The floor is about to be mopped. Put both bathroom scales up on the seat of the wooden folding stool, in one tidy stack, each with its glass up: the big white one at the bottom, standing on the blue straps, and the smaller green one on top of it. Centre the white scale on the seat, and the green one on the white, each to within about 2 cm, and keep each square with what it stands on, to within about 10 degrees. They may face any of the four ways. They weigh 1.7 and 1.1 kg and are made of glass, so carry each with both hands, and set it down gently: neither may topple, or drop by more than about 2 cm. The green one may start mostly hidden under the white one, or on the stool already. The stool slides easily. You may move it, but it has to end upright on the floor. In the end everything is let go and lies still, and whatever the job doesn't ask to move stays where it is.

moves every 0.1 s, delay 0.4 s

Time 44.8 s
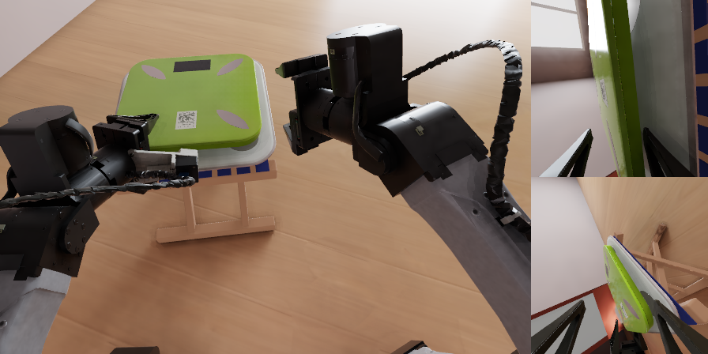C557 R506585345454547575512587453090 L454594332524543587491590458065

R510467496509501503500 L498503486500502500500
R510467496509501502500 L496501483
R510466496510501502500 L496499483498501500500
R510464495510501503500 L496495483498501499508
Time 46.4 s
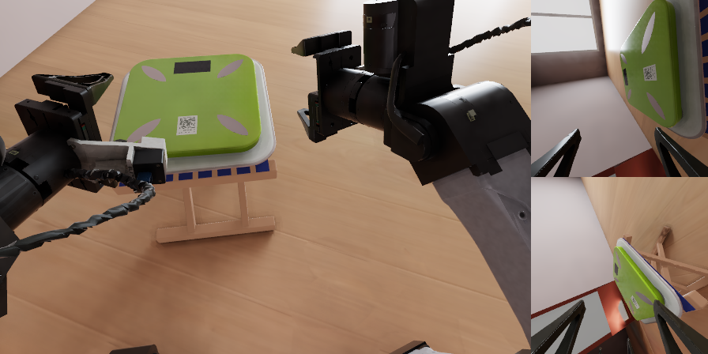C557 R511575343453545576510589455090 L450568321524531592486595471093

R503479501508501501500 L502512501495501498500
R503479501508501502500 L501513501494500498500
R503479501508501502500 L501513501494501497500
R503479501508501501500 L501513501494500497500
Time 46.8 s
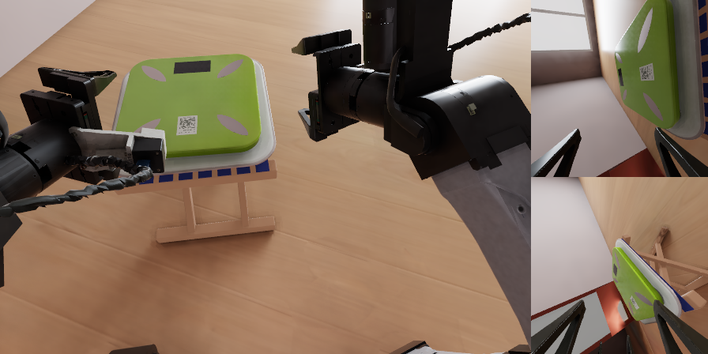C557 R511576343454546576511588453090 L450570323524538590487593465093

R502479501508501501500 L501513501494500497500
R502480500507501502500 L502513501495501498500
R502483500506501502500 L501511502495500498500
R502487499504501501500 L501510502496500498500
R502493500 L500507502497500498500
R501498501 L500504501
R501503501
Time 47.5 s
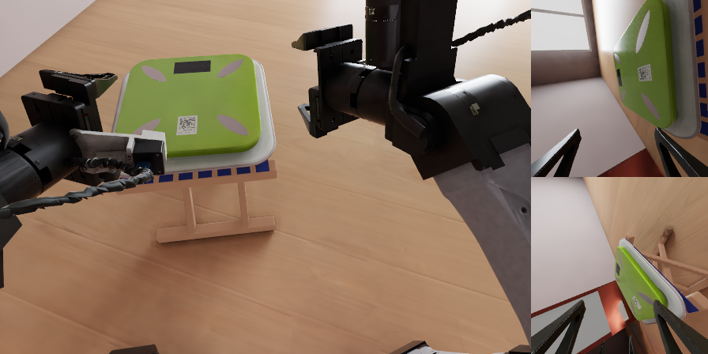C557 R511573344453543577511590457090 L450571322524539589487592463093

R501505501
R500504501
R500504501
R500504501
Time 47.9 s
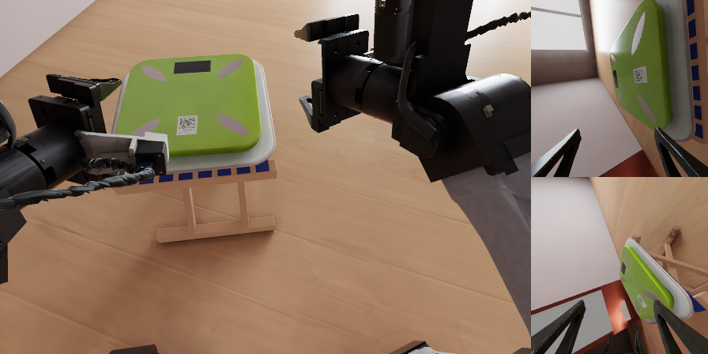C557 R512569343453539579509591460090 L450573323525541588489591460093

R500504500
R500504500
R500504501
R500504500
R500504500
R500504500
R500504500
R500503501
R499503501
R500503501
R499502501
R499502501
R499502501
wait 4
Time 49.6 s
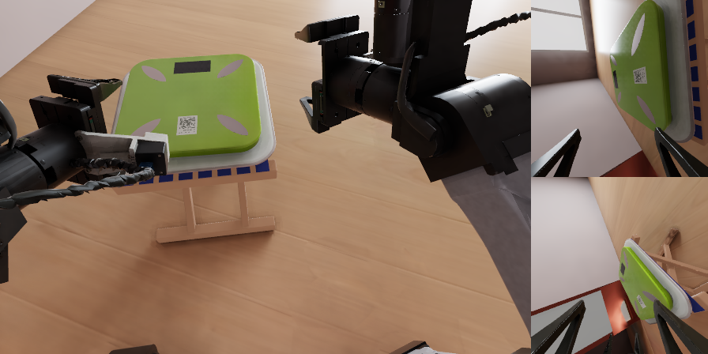C557 R512570343453540579510591460090 L450573323525542587489591460093

hold
hold
hold
hold
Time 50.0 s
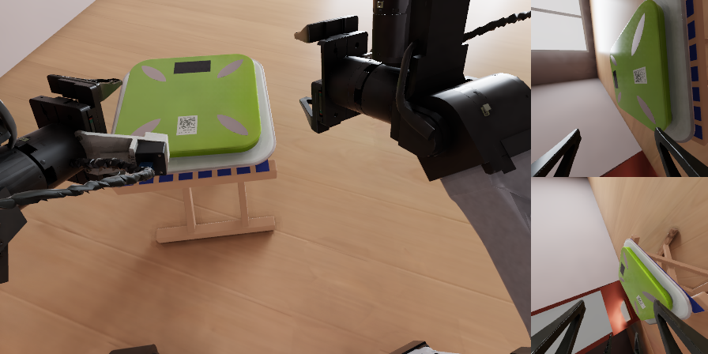C557 R512570344453540579510591459090 L450573323525542587489591460093

done
